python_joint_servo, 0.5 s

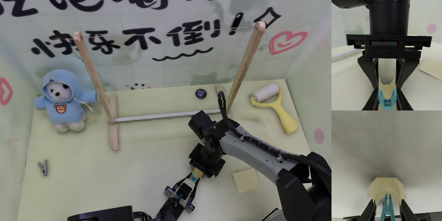R joints 31 97 57 -55 -19 70, 196 -129 33, -23 24 -94, -65 -76 -4, 36. L joints -82 125 37 80 -41 -5, 169 -107 56, 75 -65 -11, -65 -76 -1, 26. Camera 32 -18 852, 43 -2 -90, -7 -100 -1
right.servo_j([0.540, 1.691, 1.000, -0.954, -0.332, 1.224])
right.gripper.move(0.036)
left.servo_j([-1.432, 2.188, 0.640, 1.404, -0.718, -0.083])
left.gripper.move(0.026)

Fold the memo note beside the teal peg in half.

right.gripper.move(0.034)
left.servo_j([-1.459, 1.943, 0.585, 1.225, -0.743, -0.080])
left.gripper.move(0.024)
